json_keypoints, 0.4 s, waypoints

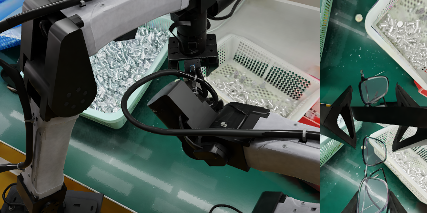R 234 -75 146, 81 -2 -58, 11 -98 19, 40. L 314 -61 167, 11 -12 -99, 7 -99 13, 62. Camera -105 -29 611, 57 6 -82, 10 -99 0
{"right": {"points": [136.1, -71.7, 215.5, 230.7, -45.0, 140.4, 237.0, -104.0, 151.7]}, "left": {"points": [301.1, -47.1, 285.6, 316.8, -101.7, 172.3, 310.8, -21.1, 161.9]}}

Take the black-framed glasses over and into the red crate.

{"right": {"points": [136.9, -69.2, 219.6, 232.7, -43.9, 146.5, 238.1, -98.2, 155.7]}, "left": {"points": [300.7, -45.9, 287.1, 317.2, -101.4, 174.3, 311.8, -20.5, 163.4]}}
